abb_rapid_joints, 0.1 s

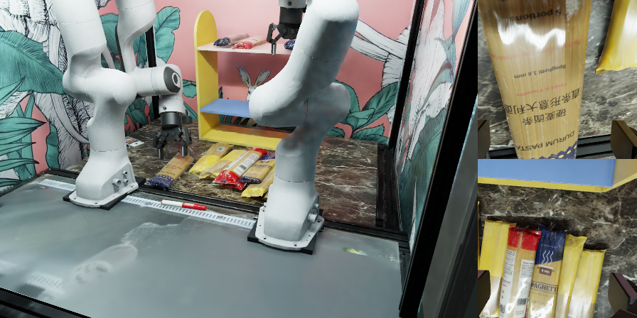R joints 30 -34 -10 -136 -5 108 -25, 383 -183 408, 9 6 -99, 4 -100 -5, 85. L joints -10 -10 -16 -173 -38 135 -38, 157 165 65, -46 -22 -86, 8 -98 20, 85. Camera -897 -459 598, 86 30 -41, 33 -94 0
T_ROB_R: MoveAbsJ [29.7,-33.9,-10.1,-135.8,-4.8,108.3,-24.8], vmax, fine, tool0;
T_ROB_R: g_MoveTo 84.9;
T_ROB_L: MoveAbsJ [-9.8,-10.3,-15.7,-172.6,-38.0,135.0,-37.6], vmax, fine, tool0;
T_ROB_L: g_MoveTo 84.7;

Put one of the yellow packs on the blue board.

T_ROB_R: g_MoveTo 85.0;
T_ROB_L: MoveAbsJ [-11.1,-3.6,-16.2,-172.4,-42.9,141.5,-33.2], vmax, fine, tool0;
T_ROB_L: g_MoveTo 84.5;
